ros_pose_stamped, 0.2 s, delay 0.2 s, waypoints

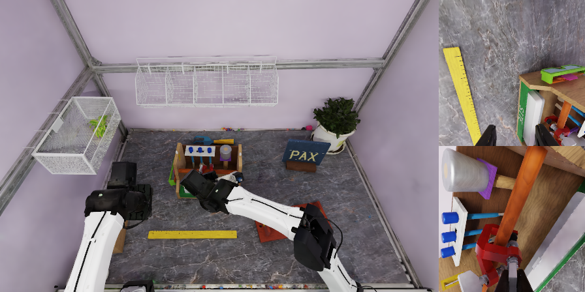R 375 104 145, 76 3 -65, -61 -31 -73, 5. L 264 305 191, 43 -6 -90, 90 0 43, 34. Camera -60 60 872, 64 1 -77, 0 -100 -2
right_pose: {position: {x: 0.3748, y: 0.1036, z: 0.1446}, orientation: {x: -0.737, y: 0.531, z: -0.331, w: 0.255}}
right_gripper: {position: 0.0055}
left_pose: {position: {x: 0.2641, y: 0.3048, z: 0.1914}, orientation: {x: 0.695, y: 0.685, z: 0.135, w: 0.174}}
left_gripper: {position: 0.0339}

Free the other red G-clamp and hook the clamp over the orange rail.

right_pose: {position: {x: 0.3765, y: 0.0942, z: 0.1434}, orientation: {x: -0.759, y: 0.525, z: -0.323, w: 0.211}}
right_gripper: {position: 0.0000}
left_pose: {position: {x: 0.2637, y: 0.3051, z: 0.1917}, orientation: {x: 0.694, y: 0.685, z: 0.137, w: 0.174}}
